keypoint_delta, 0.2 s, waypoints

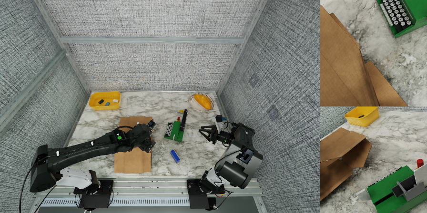R 242 671 379, -80 26 53, 59 34 73, 32. L -72 690 340, 31 78 54, 76 14 -63, 93. Camera 873, 0 78 63, 100 0 0

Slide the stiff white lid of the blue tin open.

R500500500503501503497498497 L528501490508501478519510492
